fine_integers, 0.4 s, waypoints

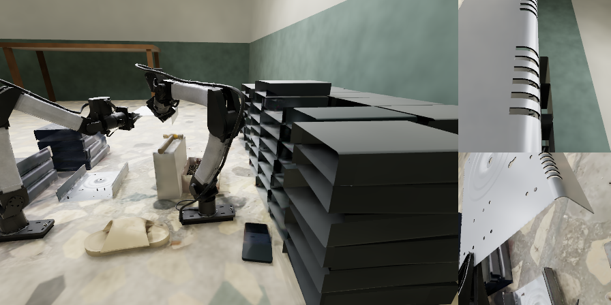R 301 -133 328, 84 23 -48, -23 -66 -72, 46. L 397 -17 307, 88 -48 0, 0 1 100, 3. Camera -682 -289 514, 92 -14 -36, -15 -99 0
30089,-13306,32768,-21593,7797,-11094,4563,39724,-1663,30667,14012,8353,8291,296

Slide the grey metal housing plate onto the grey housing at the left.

32761,-11911,32265,-15918,9913,-10546,4636,39724,-1664,30675,13995,8347,8292,0
